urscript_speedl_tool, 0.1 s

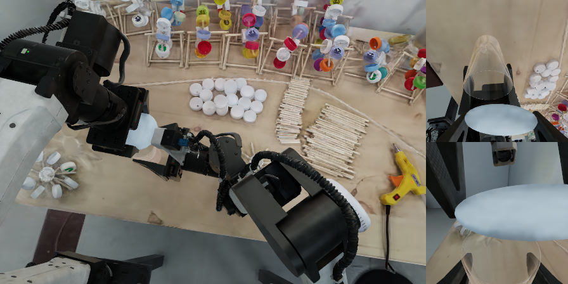R -143 606 188, -97 0 23, 23 -2 97, 62. L -138 529 195, 23 97 7, 21 -12 97, 69. Camera 700, 0 95 31, 100 0 0

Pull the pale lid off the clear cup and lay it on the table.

speedl(in_tool([-0.002, 0.004, 0.007, 0.01, -0.11, 0.09]), a=5) # right
rq_move(119) # right
speedl(in_tool([0.034, -0.019, -0.023, 0.21, 0.11, -0.05]), a=5) # left
rq_move(118) # left
